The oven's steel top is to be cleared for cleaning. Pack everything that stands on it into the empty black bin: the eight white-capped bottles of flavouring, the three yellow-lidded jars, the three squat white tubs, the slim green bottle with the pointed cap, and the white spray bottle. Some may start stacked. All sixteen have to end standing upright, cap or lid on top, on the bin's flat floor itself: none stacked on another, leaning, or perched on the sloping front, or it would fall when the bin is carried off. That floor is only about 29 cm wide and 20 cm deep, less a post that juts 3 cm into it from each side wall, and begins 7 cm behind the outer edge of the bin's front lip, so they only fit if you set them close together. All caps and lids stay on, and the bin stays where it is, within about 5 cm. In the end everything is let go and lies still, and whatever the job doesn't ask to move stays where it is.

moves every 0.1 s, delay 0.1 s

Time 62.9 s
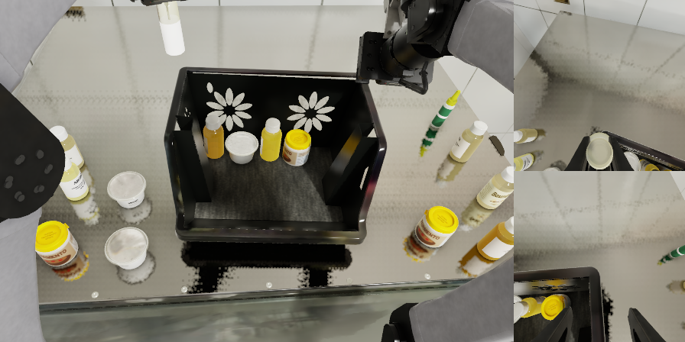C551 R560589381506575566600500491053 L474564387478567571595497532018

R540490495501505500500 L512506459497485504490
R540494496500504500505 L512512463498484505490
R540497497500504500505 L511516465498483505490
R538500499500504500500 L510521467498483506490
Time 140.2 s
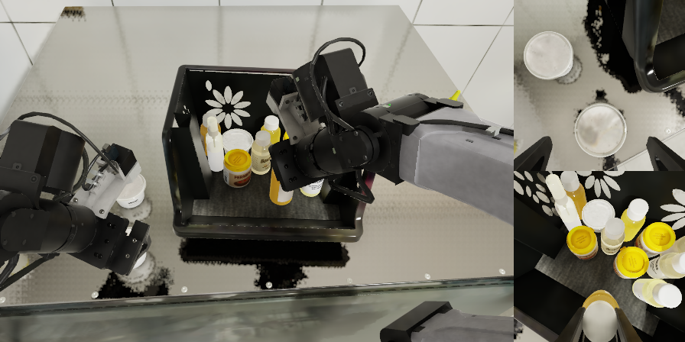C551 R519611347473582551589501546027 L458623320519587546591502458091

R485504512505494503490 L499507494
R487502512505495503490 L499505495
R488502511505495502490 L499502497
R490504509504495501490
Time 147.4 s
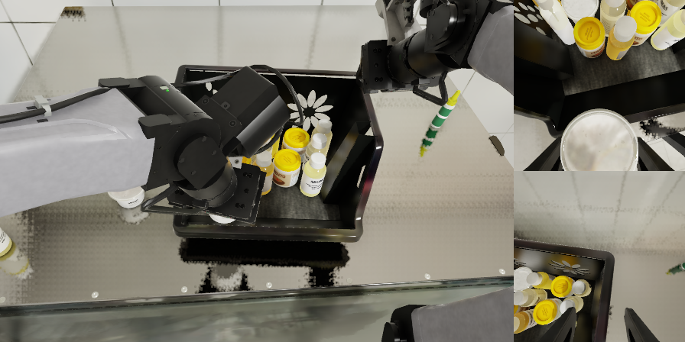C551 R556587376492574567599499512047 L498610328509590543597502476064

R534494523505507502505 L535502527505490498490
R534494524506507502500 L535504527505490498490
R535494526507507501500 L534507526505491498490
R535494527508506501500 L533510526505491499490
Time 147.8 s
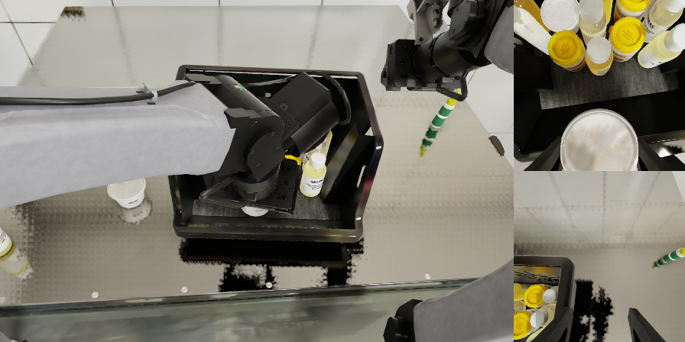C551 R569590380499575566600500501052 L510614334506590544598502483064

R536495527509506500500 L530513525505492499490
R536496527509506500500 L527514524505492499490
R536497527509506500500 L520513521505493499490
R536497528509506500500 L515511518505494499490
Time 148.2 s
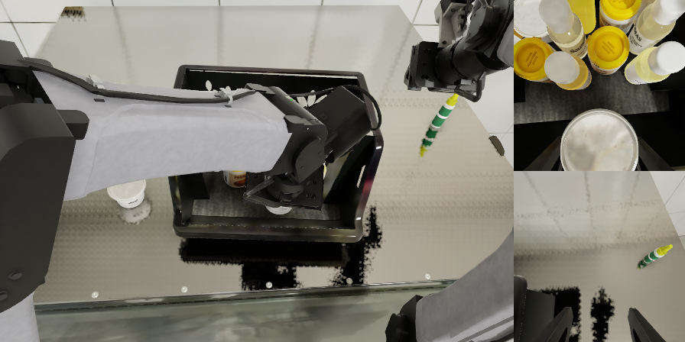C551 R582593385506574567600500491052 L519621339504589544599502488064

R537498528509506499500 L510507515505496500490
R537499528509506499500 L507506514504497500490
R537500528509506499500 L505501512504498500490
R538501529508507499500 L503498510504498500490
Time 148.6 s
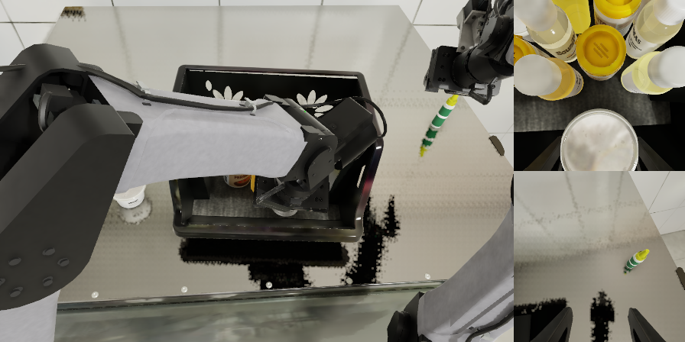C551 R594598390512573568598500482052 L522626341503589545600501491064

R537503529508507499500 L502496510504498500490
R535504529508506499500 L502496509504498500490
R526500523508505499500 L501496509504498501490
R523500521508505499500 L500496508503498501490
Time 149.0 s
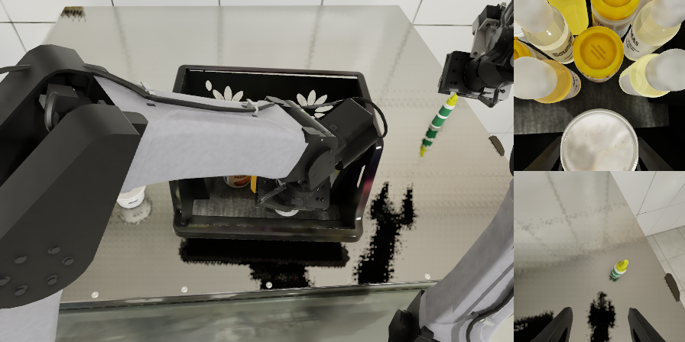C551 R605603395517572567597500476052 L523626342503589546600501491064

R520498520508504498500 L500497507503499501490
R521499521507505499500 L499498504
R518498518506504499500 L499499502
R516498516506504499500
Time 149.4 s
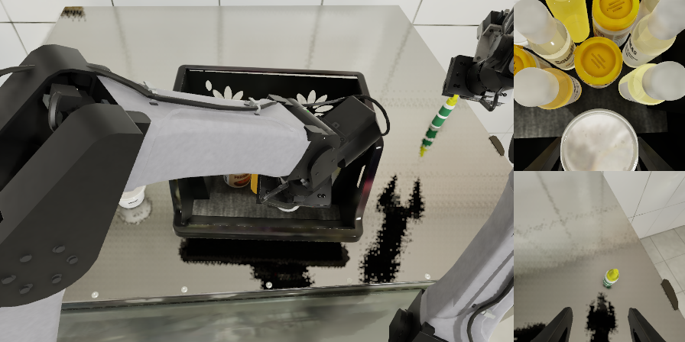C551 R609607399519571568596500474052 L523625343502588548600501492064

R514497514506504499500
R514498514506504499500
R514498514505504499500
R513498513505504499500
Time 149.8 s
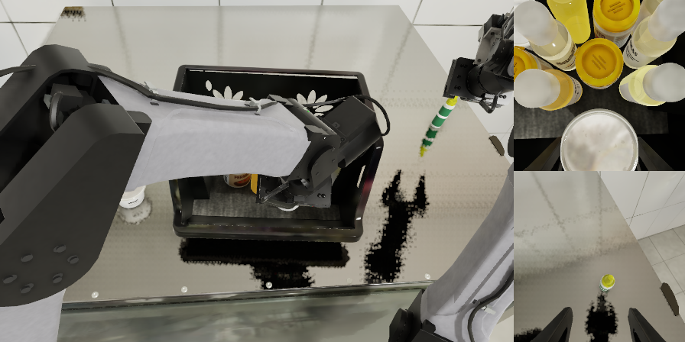C551 R611609400520570569596500472052 L523625344502587549600502493064

R511498513505504499500
R511499512505504499500
R510498511505503499500
R509496510505503499500
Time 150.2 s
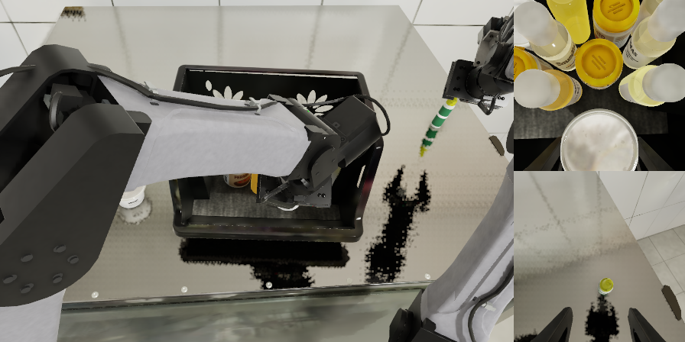C551 R612611402520570569596500472052 L523625344502587549600502493064

R508494509505503499500
R508493509505503499500
R508494508505503499500
R508494508504503499500
